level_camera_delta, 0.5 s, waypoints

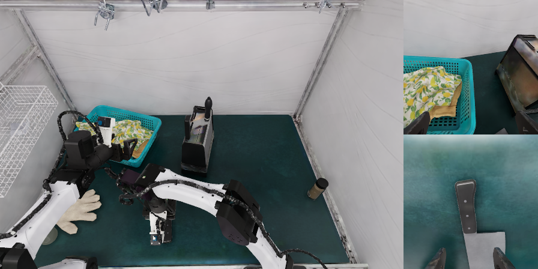R -126 784 300, 2 100 -3, -100 2 -1, 51. L -272 631 518, 35 35 87, 94 -11 -33, 93. Camera 878, 0 76 65, 100 -1 0

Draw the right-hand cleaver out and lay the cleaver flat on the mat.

R500504500500500499501 L500500500500500500501
